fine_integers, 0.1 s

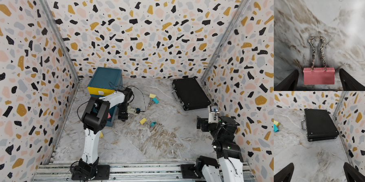R 233 -346 210, 88 -14 -46, -7 -98 16, 89. L 358 140 15, 1 0 -100, -100 3 -1, 74. Camera -147 76 874, 66 -3 -75, -1 -100 3
23334,-34648,20994,25467,395,15191,8920,35767,14000,1547,-21853,22470,-101,7374

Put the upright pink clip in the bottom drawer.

23343,-34634,21008,25475,395,15199,8920,35607,14771,544,-21779,22401,465,7031
